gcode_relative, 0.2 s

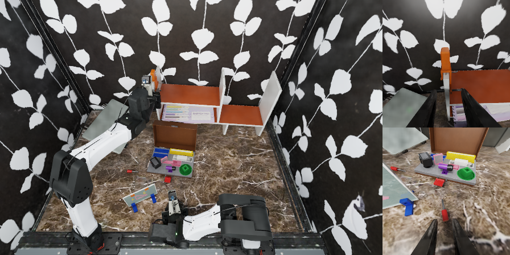R 152 -1 44, 85 15 -50, 18 -98 1, 28. L 541 102 340, 99 -7 -10, -7 -100 -3, 45. Camera -131 -64 882, 65 -1 -76, 0 -100 2

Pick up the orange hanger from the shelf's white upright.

T1 G91 G1 X0.0 Y0.0 Z0.0 A0.0 B0.0 C0.0 S28.1
T2 G91 G1 X0.5 Y-0.3 Z0.3 A0.0 B0.0 C0.0 S46.1
